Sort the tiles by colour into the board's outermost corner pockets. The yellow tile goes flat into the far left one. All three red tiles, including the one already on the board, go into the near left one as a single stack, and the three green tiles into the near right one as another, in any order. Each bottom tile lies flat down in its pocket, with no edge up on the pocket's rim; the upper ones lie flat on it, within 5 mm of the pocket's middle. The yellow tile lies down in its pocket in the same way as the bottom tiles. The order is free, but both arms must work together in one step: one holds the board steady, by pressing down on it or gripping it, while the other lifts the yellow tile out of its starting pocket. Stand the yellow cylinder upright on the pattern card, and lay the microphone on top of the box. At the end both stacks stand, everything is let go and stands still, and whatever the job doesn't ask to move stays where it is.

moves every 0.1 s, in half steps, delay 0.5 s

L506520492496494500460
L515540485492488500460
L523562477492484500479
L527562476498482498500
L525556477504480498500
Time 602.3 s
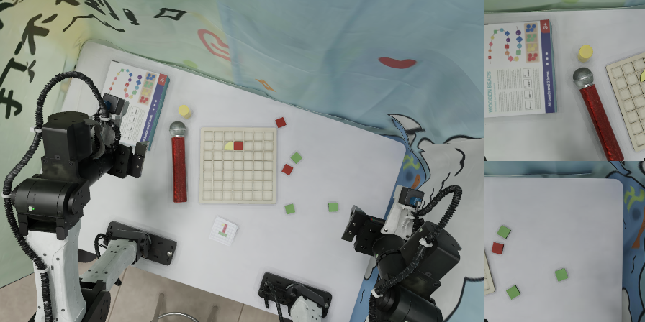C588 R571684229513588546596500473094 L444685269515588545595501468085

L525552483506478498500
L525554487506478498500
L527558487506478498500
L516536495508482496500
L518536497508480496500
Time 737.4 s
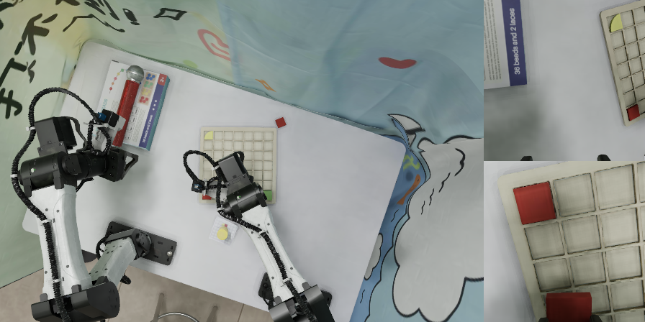C588 R493748235482598500516503599023 L436719261540590520590466471039

R463498518512490505500
R469494522514490505500
R475492525514490507500
R477492523514490505500
R479494521512492505500
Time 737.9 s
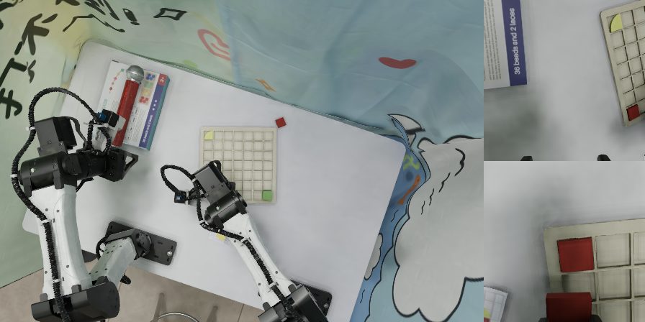C588 R485749232481598499508503600023 L436719261540590520590466471039

R479496519512494505500
R481496519510496505500
R483492515510496505500
R485490513510496503500
R487488511508498502500
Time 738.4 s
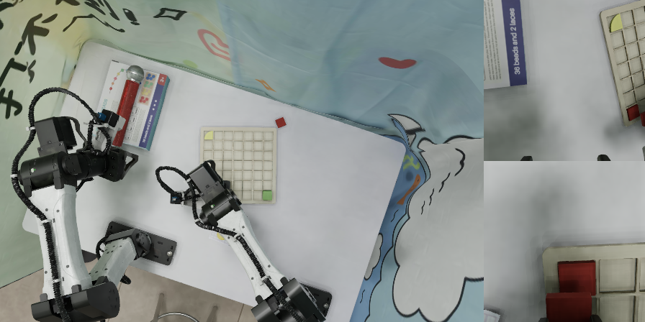C588 R482752233481598500504501600023 L436719261540590520590466471039

R487486509508498502500
R489486509508498502500
R489486509508498502500
R489486509508498502500
R491486510506500502500
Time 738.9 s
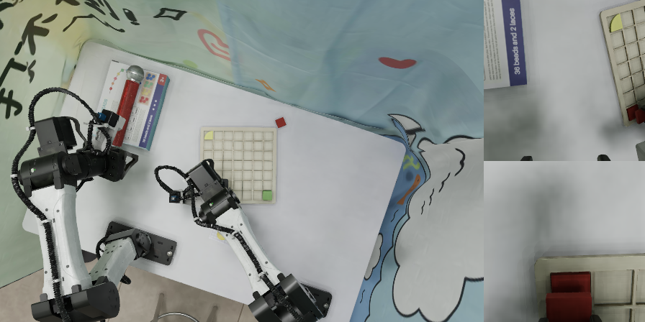C588 R481753234480598501503500600023 L436719261540590520590466471039

R494486508506500504500
R496488508
R496488508
R498488504
R500488504
R500490502
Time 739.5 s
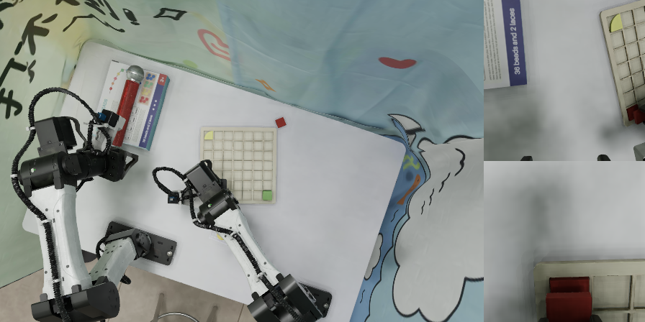C588 R480753234480598502502498600023 L436719261540590520590466471039

R500490502
R500492502
R500496500
hold
hold
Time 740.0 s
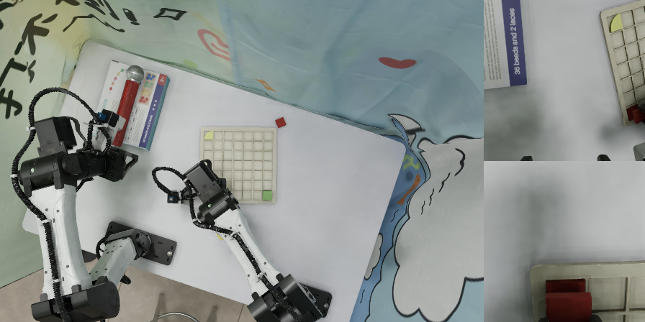C588 R480753235480598503502497600023 L436719261540590520590466471039

hold
R500508498496500498500
R500514498494500496500
R500520498492500496500
R500524496492500494500
R505534490488500491500
R507542488486500491500
R509542486486500491500
R509538486488500491500
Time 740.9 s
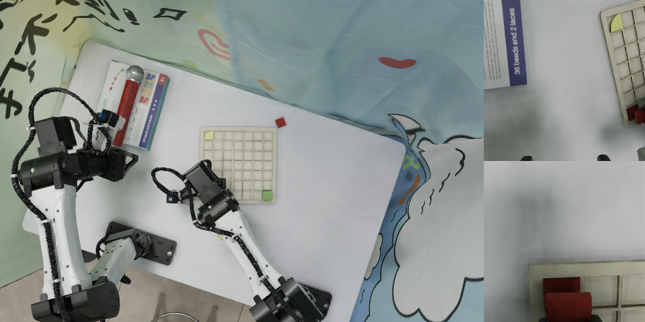C588 R479751236478597505502495600023 L436719261540590520590466471039

R507532488488500491500
R507532488488500491500
R507532488488500491500
R509532488490500491500
R507526488490500493500
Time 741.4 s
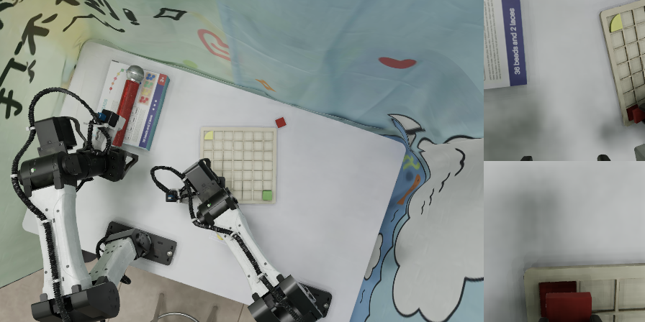C588 R479752236479598504502496600023 L436719261540590520590466471039

R505516490494500496500
R504508492
R502504494
R502502494
R502502494
R502502494
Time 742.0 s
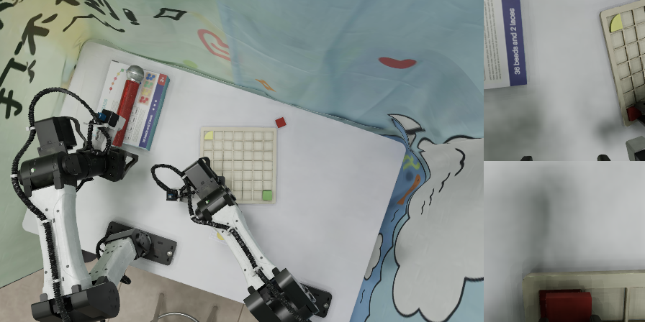C588 R479755236481598501502499600023 L436719261540590520590466471039

R502502494
R502502496
R502502496
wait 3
R502500496
R504498494
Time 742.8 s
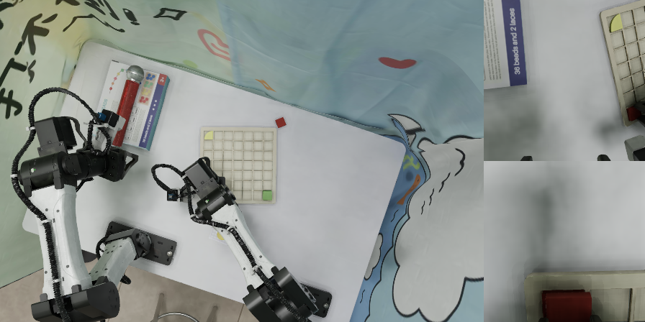C588 R480756235482598500502500600023 L436719261540590520590466471039

R504498494
R504498494
R504498494
R504498494
R504500496
R502498496
R502498496
R502498498
R502498498
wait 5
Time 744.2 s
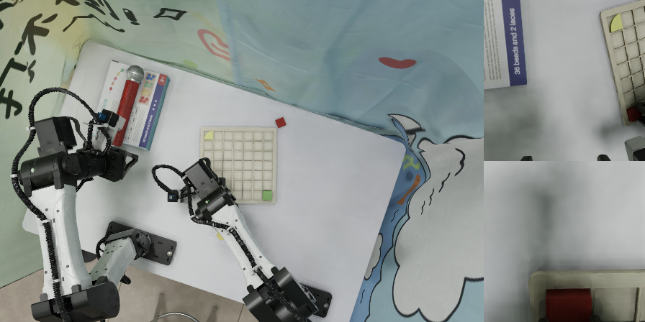C588 R480756234482598500501500600023 L436719261540590520590466471039

R500498502500502500514
R500498502500502500512
R500498502502500502507
R498496502
R498496504
R496494508
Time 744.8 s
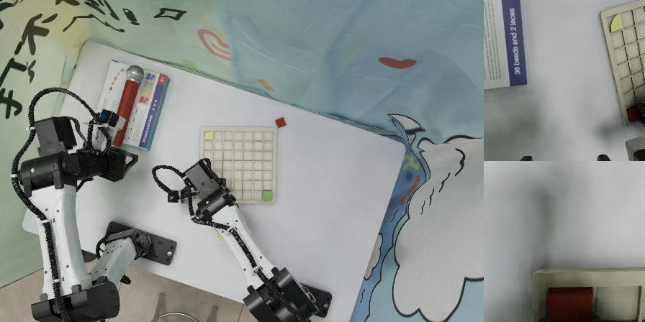C588 R480756234482598500501501600027 L436719261540590520590466471039

R496474506
R496454506
R499442510500516498509
R503438514498532494509
R513446523499546490505
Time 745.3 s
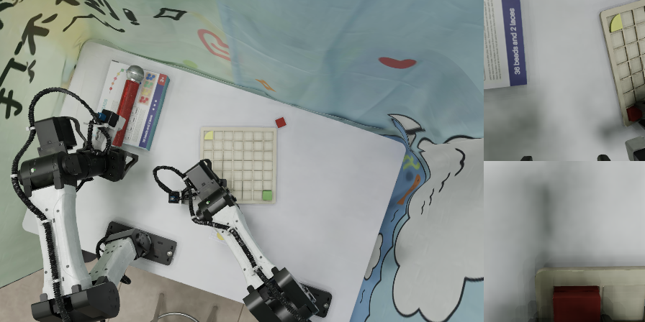C588 R481756233483598499501501600035 L436719261540590520590466471039

R527456526497554488500
R538466532495556486500
R544470541497558486500
R549480547499560486500
R551492547499562486500
R552500545497562484500
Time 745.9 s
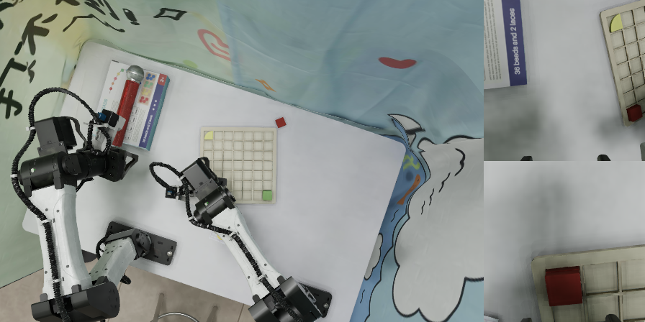C588 R481748235484599501517502599043 L436719261540590520590466471039

R549506547497560484500
R549510549499560484500
R551518547497560484500
R552518545499560484500
R551518549501562486500
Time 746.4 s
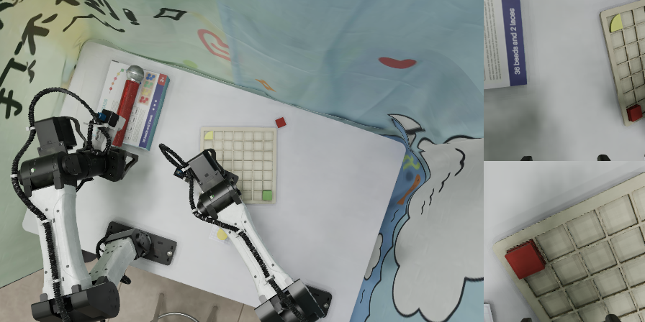C588 R488742242491599505548500588043 L436719261540590520590466471039

R551516549501562486500
R551516551503562486500
R551516551503560486500
R553518549503560484500
R553516549505560484500
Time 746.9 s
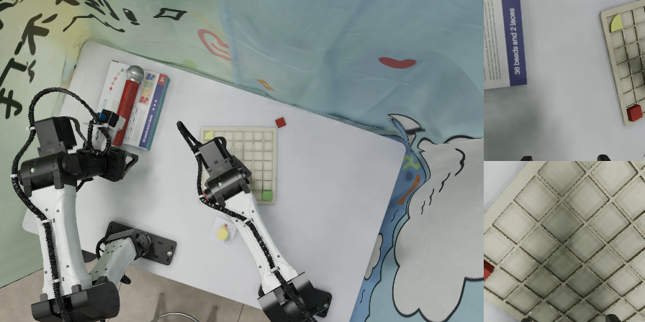C588 R495742250498600508575496566043 L436719261540590520590466471039

R555518549505560484500
R555518547507560486500
R557518547509560486500
R557518547509560486500
R555516549509560486500
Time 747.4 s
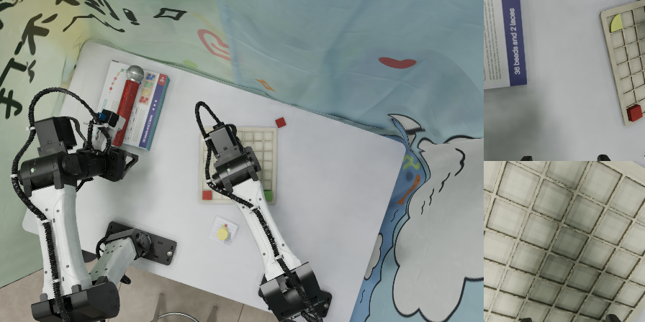C588 R502742258506599511593490536043 L436719261540590520590466471039

R555516551511560487500
R557518547511560487500
R560520545513560487500
R560520545513560487500
R558520545513560487500
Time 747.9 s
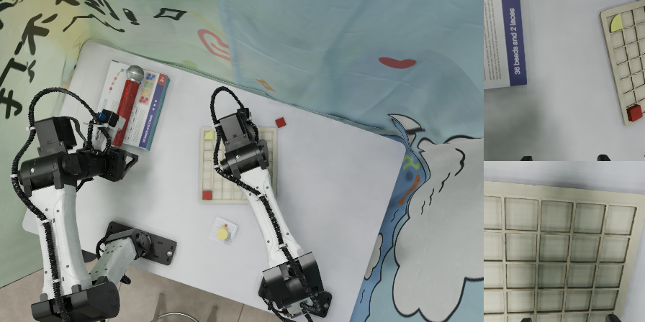C588 R510742266513598514599486503043 L436719261540590520590466471039

R556520545515560487500
R554522541515560489500
R552524537517560489500
R548526535517560489500
R546528533519558487500
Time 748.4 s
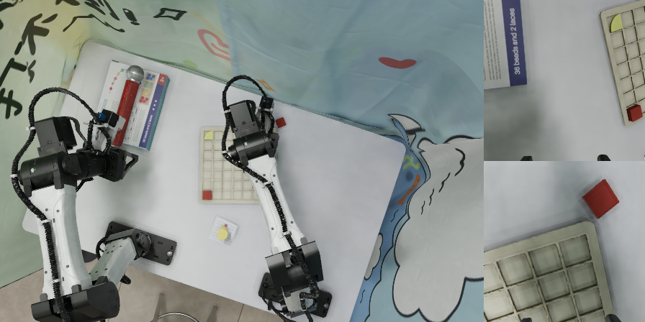C588 R518742275522596517593485465043 L436719261540590520590466471039

R542530532521558487500
R540532532523558487500
R536530536525558489500
R534530538529558490500
R530534538526554493500
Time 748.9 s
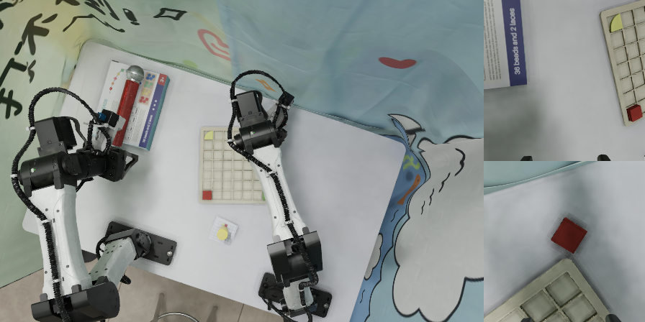C588 R522743280528594519578489438043 L436719261540590520590466471039

R526536538524546495500
R524538537520540495500
R522536535518534495500
R522536535514526495500
R520536531510518493500
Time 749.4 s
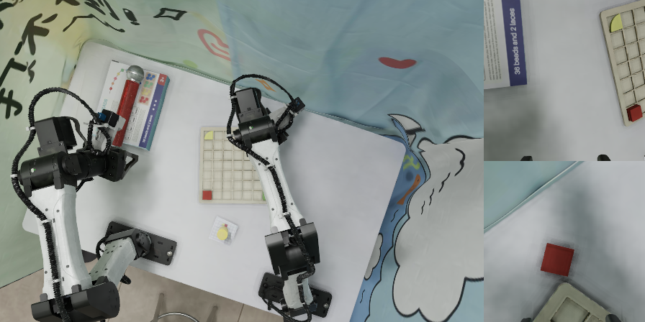C588 R525746281536591519555495417043 L436719261540590520590466471039

R520536531508512492500
R520532529506508492500
R520526527507506490500
R521524523505506490500
R519524521505506490500
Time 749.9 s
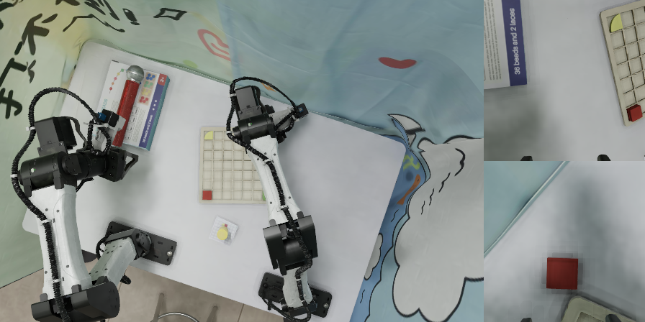C588 R526749284537591519541502409043 L436719261540590520590466471039

R519524521505506490500
R521524521505506490500
R517522517502504492500
R513510511502504496500
R506498508
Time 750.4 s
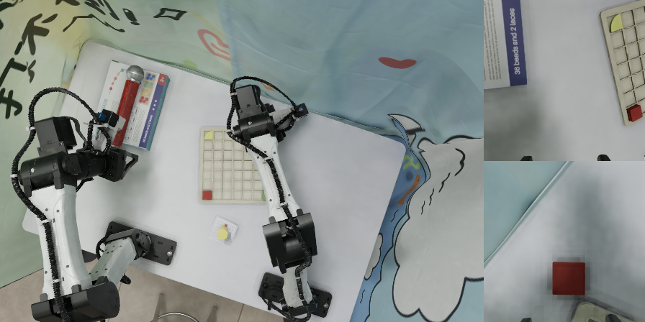C588 R526750285537591520540504408043 L436719261540590520590466471039

R500494506
R498496502
hold
R498502496
R498502496
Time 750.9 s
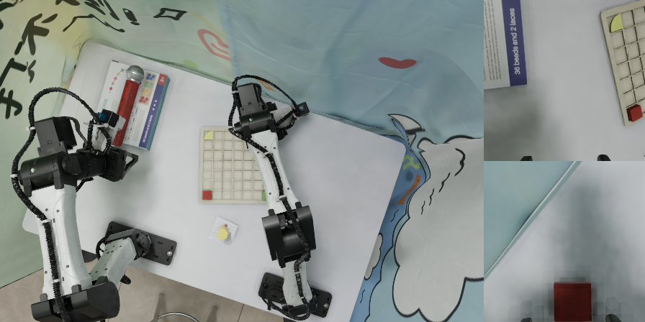C588 R529754287541589520537503407043 L436719261540590520590466471039

R498502496
R498502496
R498502496
R498502496
R498502496
hold
R500514494496500500500
R501526490492500498500
R501532488490500497500
R501540486490500497500
R503534488490502497500
R503526490492502498500
R502520492494502498495
R502512492496500500495
R502508494496500500492
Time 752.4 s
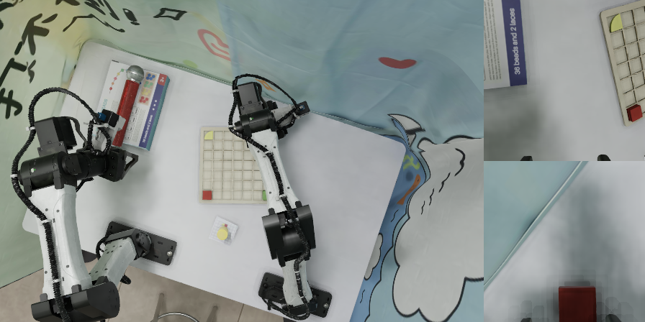C588 R529755287542589519537503407043 L436719261540590520590466471039

R502508494496500500492
R500508494496500500492
R500508494496500500492
R502508494496500500492
R502508494496500500492
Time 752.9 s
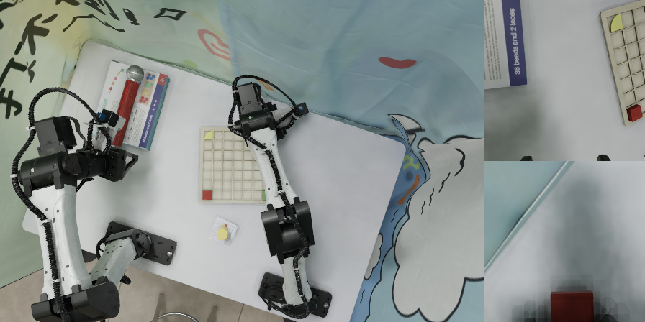C588 R529758287542589517537501407037 L436719261540590520590466471039

R500508494496500500492
R500506494496500500492
R500506494496500500495
R500506494496500500495
R500488494498500500506
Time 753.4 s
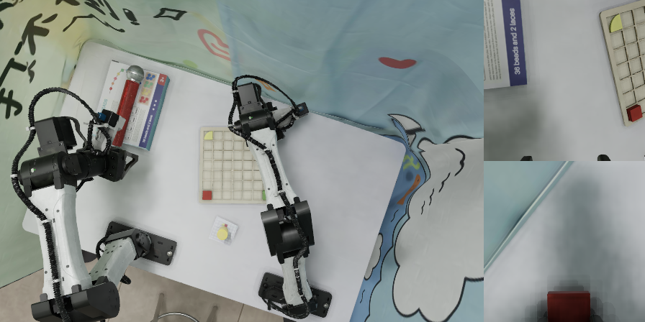C588 R529758287542589517537501407023 L436719261540590520590466471039

R500470494
R489438481496484504500
R476406471496470506500
R456404457499462510500
R439402444505458512500
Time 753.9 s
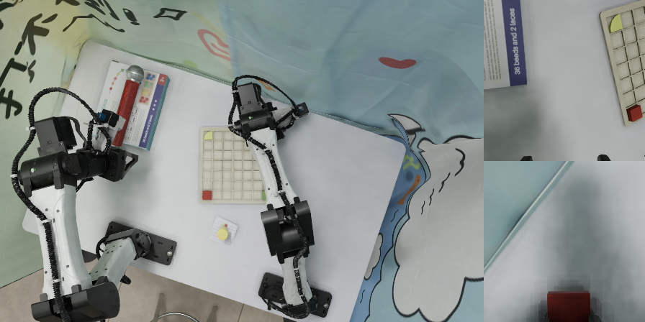C588 R529758287542589517537501407023 L436719261540590520590466471039

R421412443509458515500
R413432451513458515500
R414446459517460515500
R418454459517460517500
R416452463521462517500
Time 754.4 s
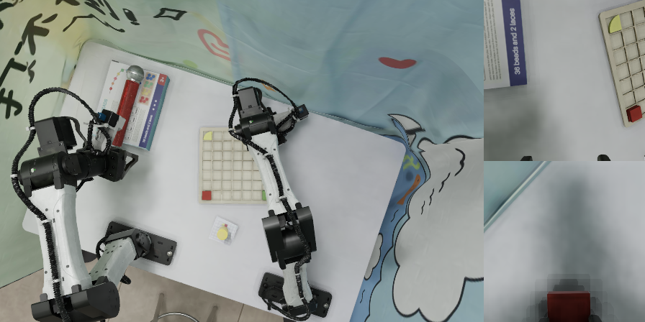C588 R527753279540590514547493412023 L436719261540590520590466471039

R414446467523462519500
R412446467523462519500
R412448465523462519500
R414452463523462519500
R414454459523462519500
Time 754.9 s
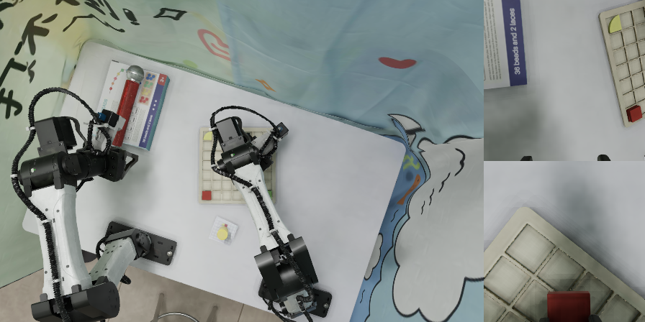C588 R514751263533592519567491426023 L436719261540590520590466471039

R412452459523462519500
R410452459523462519500
R410452461523464521500
R412456461523460521500
R418458463523460519500
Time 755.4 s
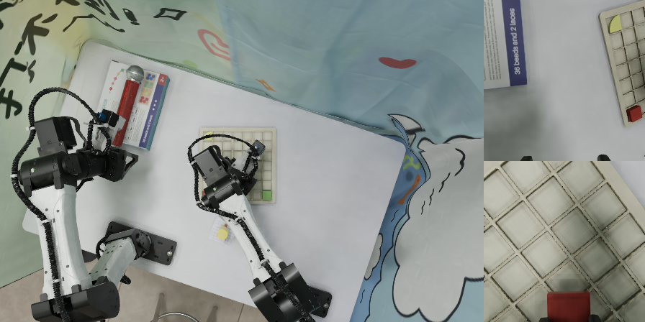C588 R502750250525593527582495443023 L436719261540590520590466471039

R429456476523464519500
R435460484523464519500
R442462493525466519500
R444462495525466519500
R450458503523474519500
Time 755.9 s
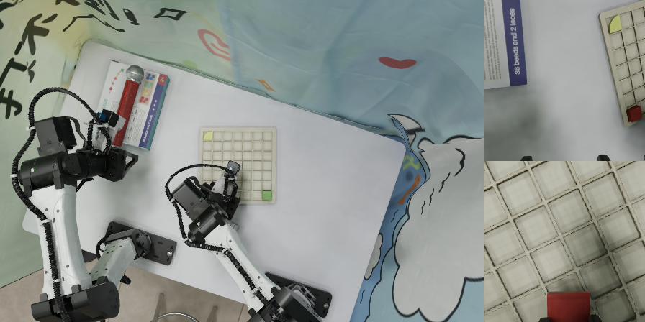C588 R489750238515592535593498464023 L436719261540590520590466471039

R453458513521474515500
R457462518519474511500
R461468514518472509500
R465472512516472507500
R469476512516480509500
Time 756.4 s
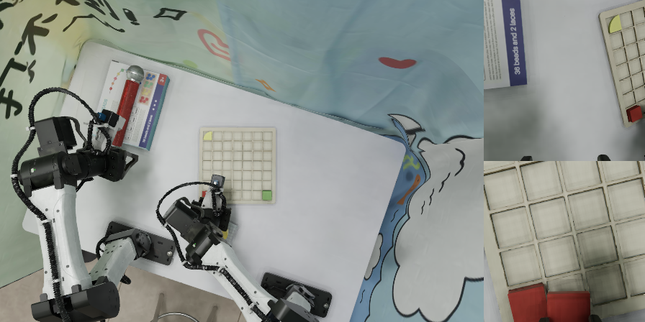C588 R483752231507591541599500483023 L436719261540590520590466471039

R469480516515486511500
R469482516513490513500
R471480516513492513500
R473480514511494513500
R475480513511494511500
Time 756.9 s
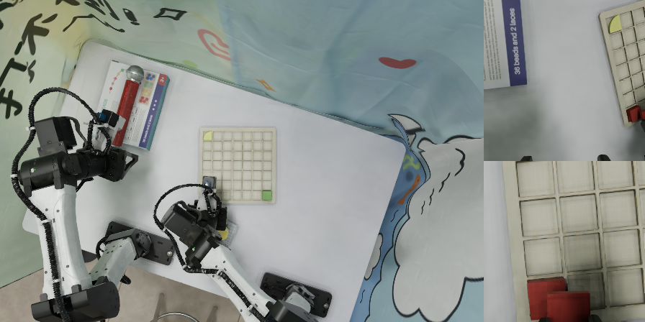C588 R481752231504590543600498494023 L436719261540590520590466471039

R477482511511494511500
R477480511511494511500
R477480511511494511500
R477478511509496511500
R481478509510496509500
